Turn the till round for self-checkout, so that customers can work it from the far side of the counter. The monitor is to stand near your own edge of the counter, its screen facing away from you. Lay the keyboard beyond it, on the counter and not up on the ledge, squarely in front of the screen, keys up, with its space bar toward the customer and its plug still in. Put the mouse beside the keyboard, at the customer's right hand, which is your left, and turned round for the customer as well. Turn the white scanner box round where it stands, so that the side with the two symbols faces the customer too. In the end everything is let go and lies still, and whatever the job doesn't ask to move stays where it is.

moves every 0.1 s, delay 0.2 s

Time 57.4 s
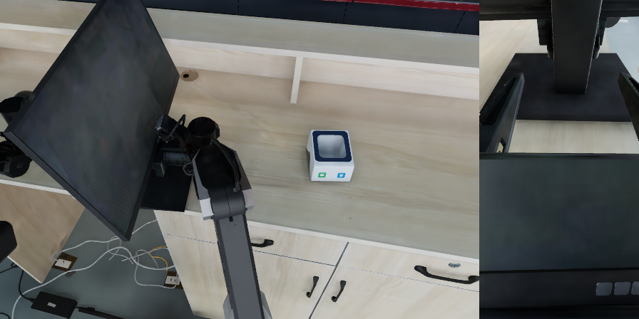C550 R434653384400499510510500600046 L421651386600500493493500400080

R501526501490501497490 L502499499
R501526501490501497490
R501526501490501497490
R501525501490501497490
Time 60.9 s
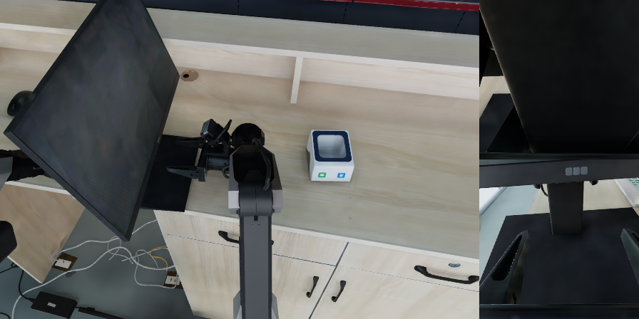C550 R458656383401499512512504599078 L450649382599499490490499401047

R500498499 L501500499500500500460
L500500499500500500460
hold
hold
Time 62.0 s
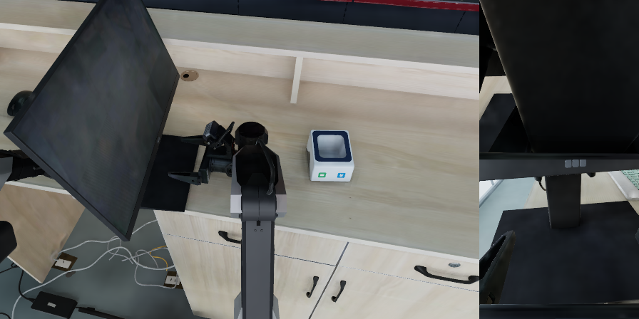C550 R461657383402503517517504598104 L450648382599499490490499401046

R518496500499509496500 L495446492515500490490
R519497500499509496500 L494440491516500489490
R519497500498509496500 L494435490518500488490
R519497500498509496500 L493430489519500488490
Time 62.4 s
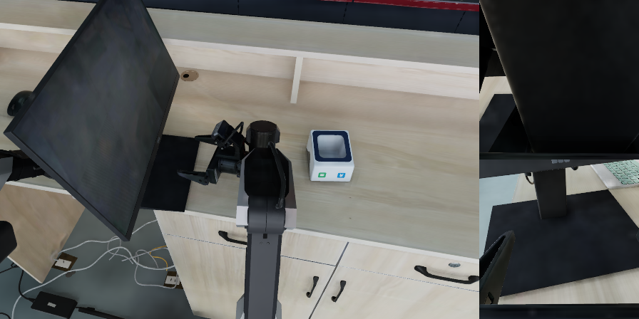C550 R468656383405508529529503596105 L450648382600499490490499400046

R518497500499509496500 L492426488520500487490
R512498500499506497500 L492427488520500487490
R505499499 L492427488520500487490
L492427487520500487490
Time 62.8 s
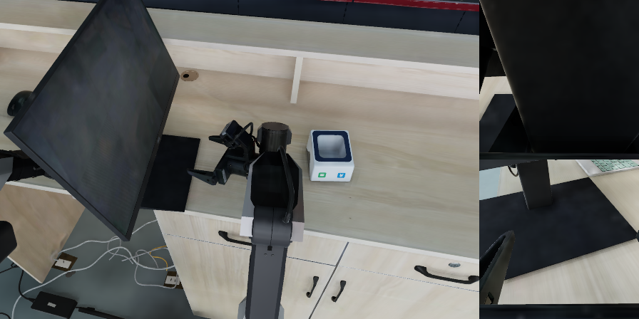C550 R475655383409514539540504592105 L450648382600499490490499400046

L492427487520500487490
L492427487520500487490
R507500501499504498500 L491425487519500488490
R507500501499504498500 L491426488518500488490
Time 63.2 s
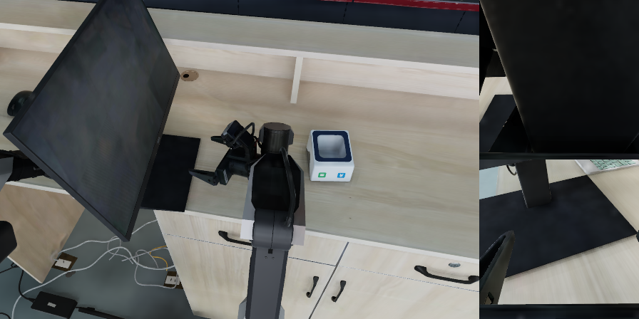C550 R475655383410515540541504591105 L450648382599498490490500400046

R504498500 L490429489518500489490
R508498500500503498500 L490426489518500489490
R507500500499503498500 L490427489517500489490
R504498500 L490428489517499488490
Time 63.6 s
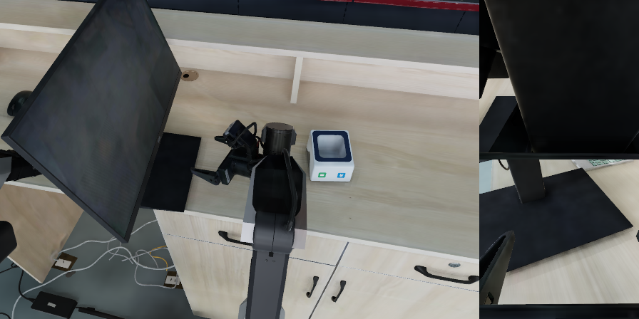C550 R477655383412517543545504589105 L450646382599498489489502401046

R507499500500504498500 L489425488518499488490
R507500500500503499500 L489427489518499488490
R505498500 L489429489517499489490
L489431489517499489490
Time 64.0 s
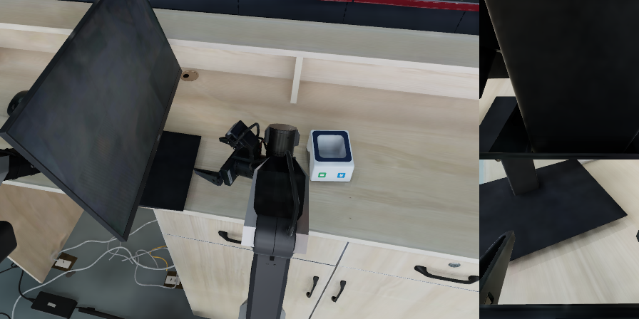C550 R480655383414520547549504587105 L450644381599498489489502401046

L500500500500500500490
L500500500500500500490
L499497501
L498495501
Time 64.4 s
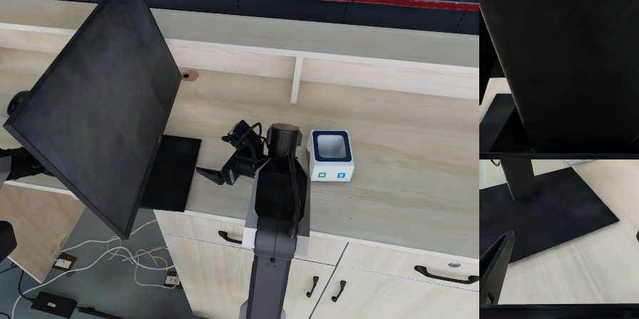C550 R481655383414520548549503587105 L450648383599500490490499401046

L498495501
L498495501
L498495501
R506500500499503498500 L498488500503500498490
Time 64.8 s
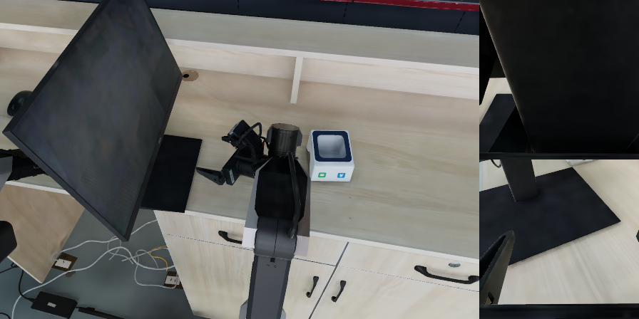C550 R481655383414519548549503587105 L450648382599499489489499401046

R511499500499505497500 L497482499504500497490
R515497500499506496500 L497473498506499496490
R515496500499506496500 L496465498509499494490
R515496501498507496500 L495459496510500493490
R515496501499507496500 L494453494512500492490
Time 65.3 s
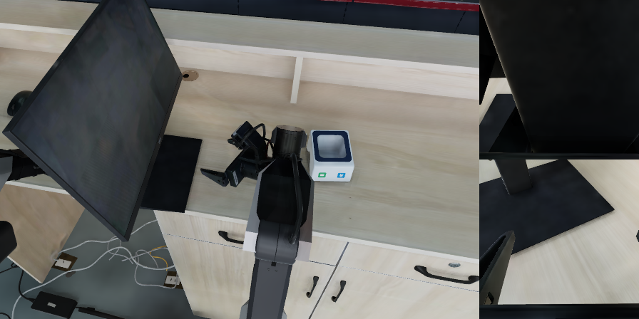C550 R484656383418524552554505584105 L450648382599499489489499401046

R515496500499506496500 L493449494513499491490
R516496500499506496500 L493444493514499490490
R516496500498507496500 L492440492514500490490
R515496500498507496500 L492436492514500491490
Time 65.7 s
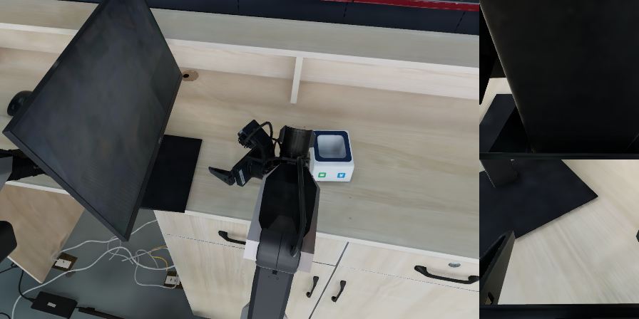C550 R490656383424530558561504579105 L450648382599499490490499401046

R515496500499506496500 L492432491514500491490
R515496501499506496500 L492429491515500490490
R515496501498506496500 L488426491516497489490
R509496500499504498500 L488427490517497489490
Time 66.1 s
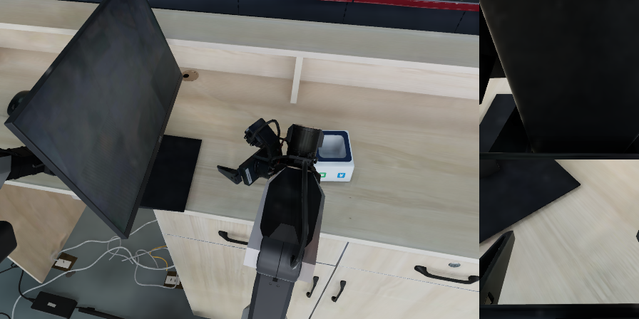C550 R496655383431536563568504573105 L450647383599500490490497401046

R504496500 L489430489517499489490
R507498500499503498500 L486427489518498489490
R506499500499503498500 L487429489518498489490
R503498500 L488430489517498489490
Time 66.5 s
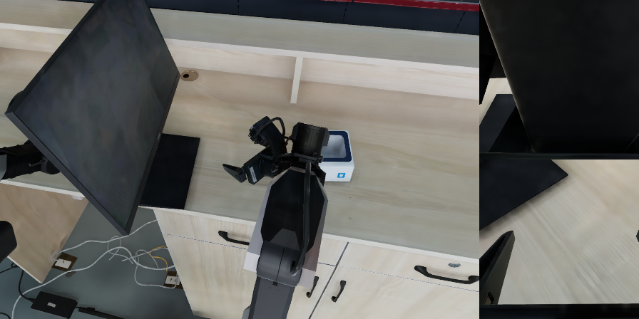C550 R499655383435539565572503570105 L450645383600500492492495400046

R506497500500502498500 L482427491518494488490
R506498500 L482429492518494488490
R504498501 L484430491518497489490
R507498500499503498500 L480426492518494488490
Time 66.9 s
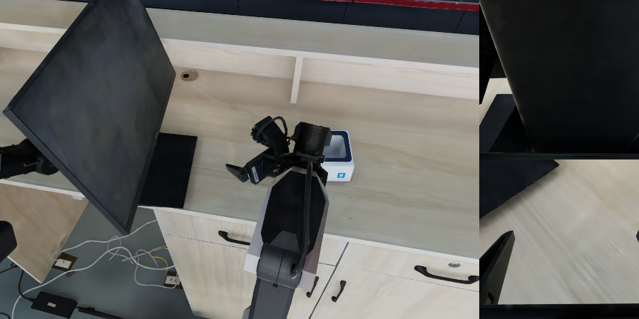C550 R501655383437541566574503568105 L449643383600501496496495400046

R506499500499503499500 L482427492518495488490
R503497500 L484428490519497488490
R501498500 L487429491519499488490
R506498501499503498500 L478425492519492487490
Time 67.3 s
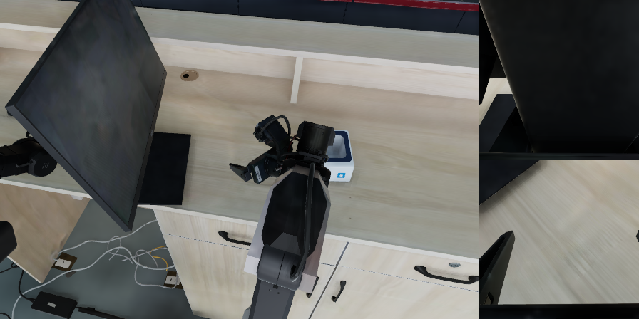C550 R503655383440543568576503565105 L447642383600501501501494400046

R506498500499503498500 L478426492519492488490
R503497500 L481426491519495488490
R501498500 L486427490520499488490
L489430489520500488490
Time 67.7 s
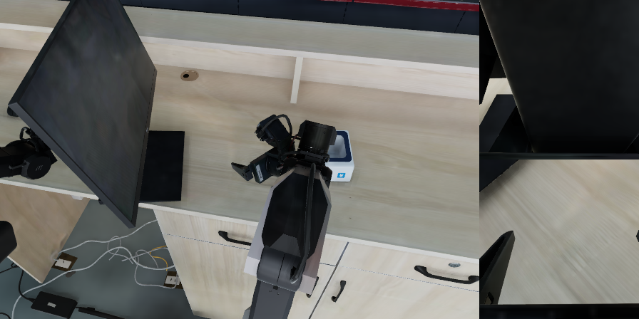C550 R505655383442544569577502564105 L443641384600501509509495401046

R506499500499503499500 L480427491519493488490
R506499500499503499500 L480427491519493488490
R504498500 L482432490517495489490
R507498500499502498500 L477437493517491489490
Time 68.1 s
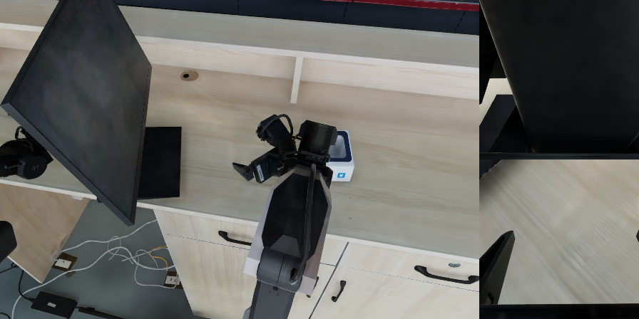C550 R506655383443545569578502562105 L442638384599499512512497401046

R512498500497505497500 L471448496514486489490
R515497501497506497500 L465455499511482490490
R515497501497506497500 L463457501510481490490
R515497500497506497500 L462455502510480490490
